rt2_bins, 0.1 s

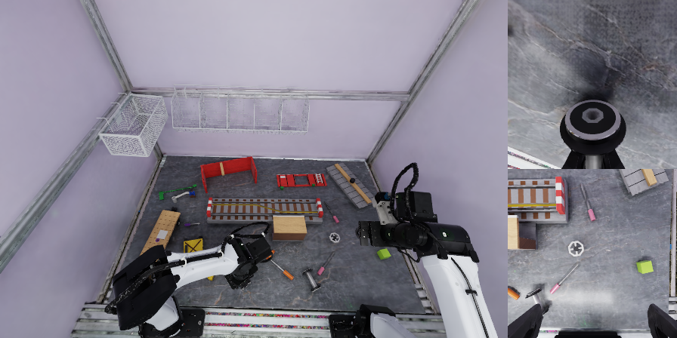R 226 -315 238, 43 0 -90, 0 -100 0, 92. L 137 92 25, 0 0 -100, 62 -79 0, 14. Camera -51 50 859, 64 1 -77, 3 -100 1

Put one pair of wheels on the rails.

0 128 128 128 128 128 128 0 126 130 136 130 130 128 255
